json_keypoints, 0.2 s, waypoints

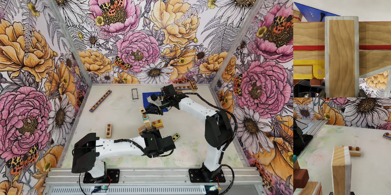R 311 46 213, -25 93 -28, 97 25 -3, 15. L 215 28 178, 87 7 -50, -21 95 -24, 31. Camera -124 54 866, 64 -1 -77, -1 -100 1
{"right": {"points": [340.9, -64.8, 246.7, 294.2, 42.0, 213.3, 328.2, 50.8, 212.3]}, "left": {"points": [111.5, 19.7, 237.4, 210.1, 51.8, 171.8, 220.9, 3.7, 184.3]}}

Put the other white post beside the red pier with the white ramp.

{"right": {"points": [338.6, -65.3, 253.3, 299.5, 43.8, 220.8, 318.9, 48.9, 220.8]}, "left": {"points": [113.1, 20.2, 240.1, 217.5, 40.1, 183.6, 221.9, 21.2, 188.6]}}
